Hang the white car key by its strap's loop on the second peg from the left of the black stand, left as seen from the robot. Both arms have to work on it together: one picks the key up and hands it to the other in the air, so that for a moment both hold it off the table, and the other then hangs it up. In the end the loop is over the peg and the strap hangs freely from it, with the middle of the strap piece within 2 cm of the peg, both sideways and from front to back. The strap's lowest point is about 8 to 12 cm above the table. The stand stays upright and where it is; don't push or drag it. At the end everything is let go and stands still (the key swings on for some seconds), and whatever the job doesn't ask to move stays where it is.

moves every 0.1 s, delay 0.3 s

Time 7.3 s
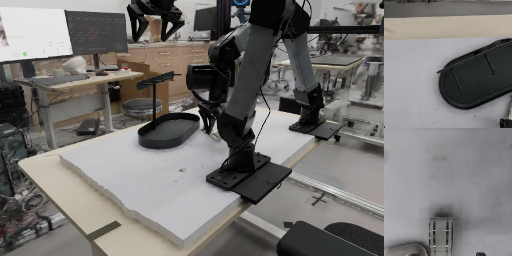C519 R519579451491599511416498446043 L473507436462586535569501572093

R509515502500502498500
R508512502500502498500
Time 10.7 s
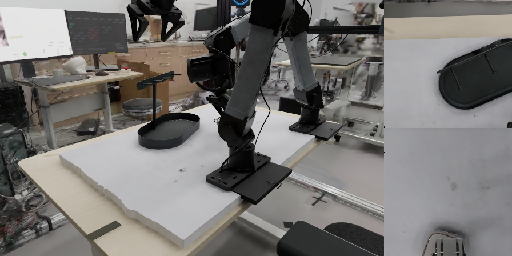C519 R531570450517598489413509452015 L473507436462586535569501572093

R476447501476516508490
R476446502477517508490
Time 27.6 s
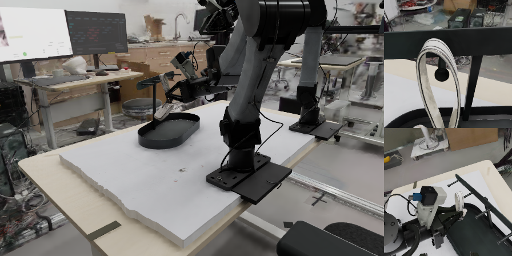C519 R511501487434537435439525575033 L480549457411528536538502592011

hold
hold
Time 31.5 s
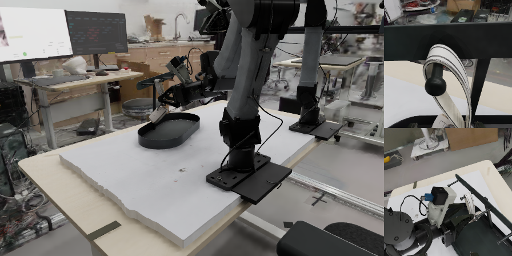C519 R511501487434537435439525575033 L476552459410527534536503593043

L523492492
L523488490504499500500
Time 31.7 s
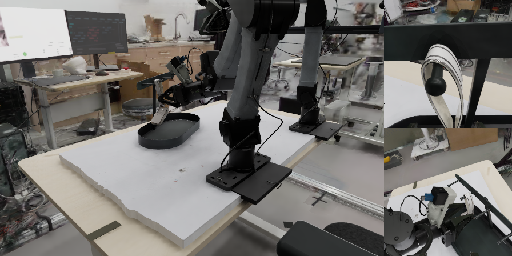C519 R511501487434537435439525575033 L476552459410528534536503593043

L516489491505497500500
L518482490506497500500
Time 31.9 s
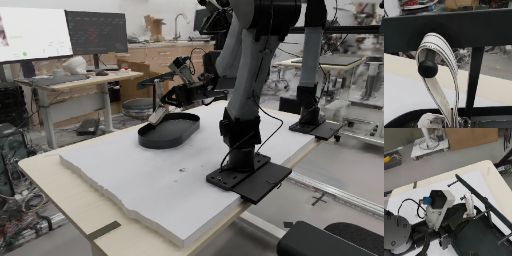C519 R511501487434537435439525575033 L479553459411529535538506592043

L524475489505497500500
L517471495509497501500
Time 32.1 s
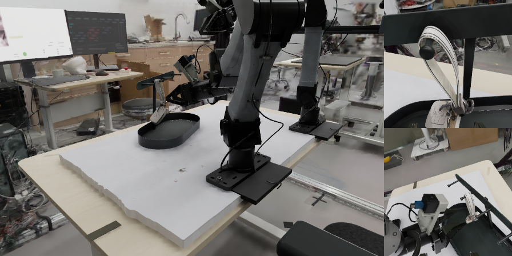C519 R511501487434537435439525575033 L483551457411530536539507592043

L506471502514495502500
L500481502511496501500
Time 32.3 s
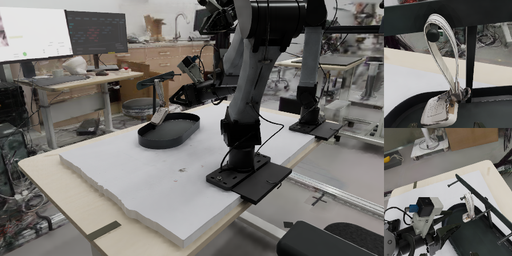C519 R511501487434537435439525575033 L487552455412532534540512591043

L500486503508497500500
L501488504506499500500
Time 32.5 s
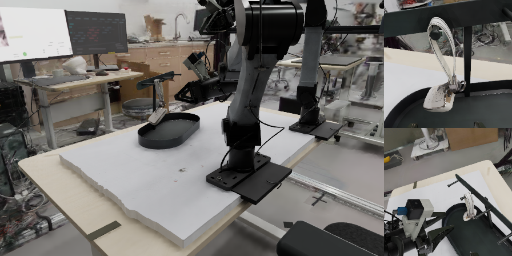C519 R511501487434537435439525575033 L490549454412531535539510591043

L501488504506499500500
L501490503504499500500
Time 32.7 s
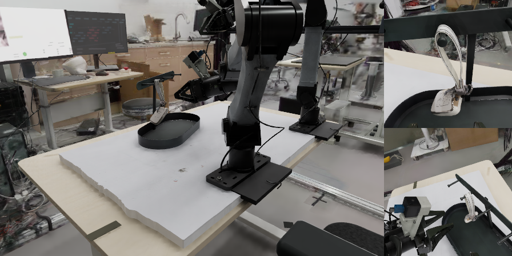C519 R511501487434537435439525575033 L490548453411530534538508592043

L500493502503500500500
L500496501
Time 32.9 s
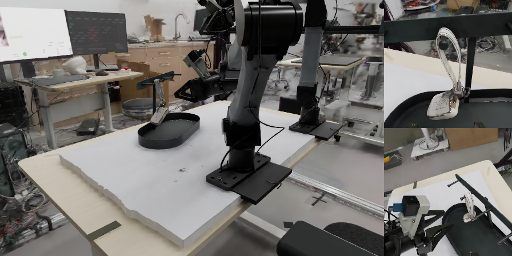C519 R511501487434537435439525575033 L490547454410529534537505593043

hold
hold
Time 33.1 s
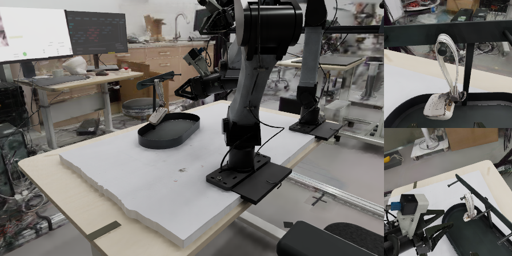C519 R511501487434537435439525575033 L490546454410528534536504593043

hold
hold
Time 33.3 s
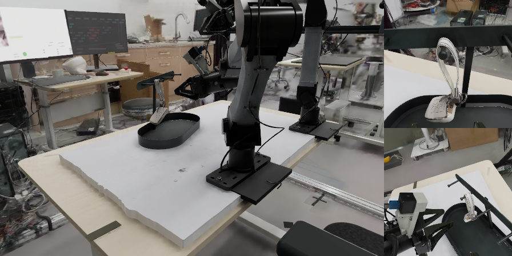C519 R511501487434537435439525575033 L490545454410528534536502593043

hold
hold
hold
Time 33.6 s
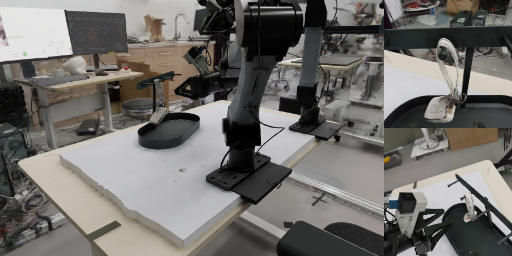C519 R511501487434537435439525575033 L490545454410527534536502593043

hold
hold
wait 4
